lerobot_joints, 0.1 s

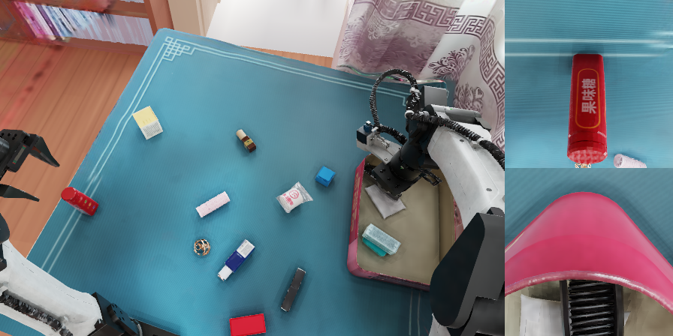R joints 7 130 103 -62 0 -47, 440 -174 33, 4 1 -100, 81 -59 3, 25. L joints 55 113 97 -92 13 -34, 204 457 132, 2 -37 -93, 100 2 1, 67. Camera 94 18 699, 40 13 -91, 30 -95 0
{"right_j1.pos": 7.1, "right_j2.pos": 129.6, "right_j3.pos": 103.3, "right_j4.pos": -61.6, "right_j5.pos": 0.1, "right_j6.pos": -46.8, "right_grip.pos": 27, "left_j1.pos": 55.1, "left_j2.pos": 112.9, "left_j3.pos": 96.7, "left_j4.pos": -91.5, "left_j5.pos": 13.2, "left_j6.pos": -33.9, "left_grip.pos": 71}

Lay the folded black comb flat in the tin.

{"right_j1.pos": 7.0, "right_j2.pos": 128.5, "right_j3.pos": 106.5, "right_j4.pos": -65.8, "right_j5.pos": 0.2, "right_j6.pos": -46.7, "right_grip.pos": 19, "left_j1.pos": 55.1, "left_j2.pos": 112.9, "left_j3.pos": 96.7, "left_j4.pos": -91.5, "left_j5.pos": 13.2, "left_j6.pos": -33.9, "left_grip.pos": 72}
